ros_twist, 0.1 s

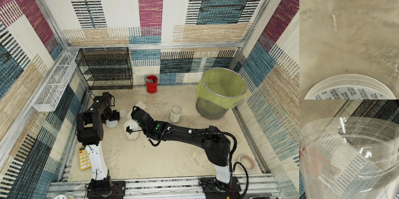R 367 129 209, 88 32 -35, 7 63 77, 53. L 402 328 23, -1 0 -100, 15 -99 0, 84. Camera -109 59 905, 62 0 -78, -3 -100 -2

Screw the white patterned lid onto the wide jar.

right_twist: {linear: {x: 0.047, y: 0.023, z: -0.020}, angular: {x: 0.69, y: 0.24, z: -0.04}}
right_gripper: {position: 0.013}
left_twist: {linear: {x: -0.003, y: -0.003, z: 0.060}, angular: {x: -0.01, y: 0.02, z: 0.51}}
left_gripper: {position: 0.044}
